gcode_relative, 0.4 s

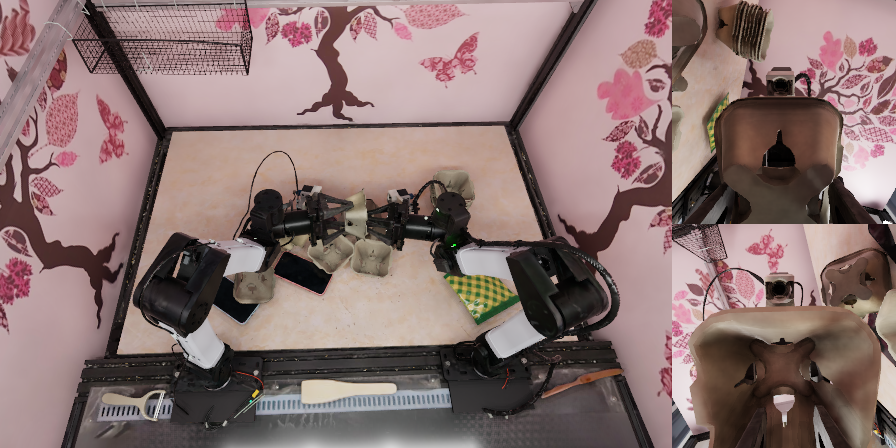R 290 -43 183, 21 97 -6, -27 -1 -96, 30. L 304 2 183, 15 -99 -6, 26 -2 97, 61. Camera -126 47 917, 49 -2 -87, -4 -100 0

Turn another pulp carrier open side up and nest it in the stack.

T1 G91 G1 X0.7 Y6.1 Z-3.7 A0.1 B0.0 C0.3 S43.4
T2 G91 G1 X0.0 Y0.0 Z0.0 A0.0 B0.0 C0.0 S56.9
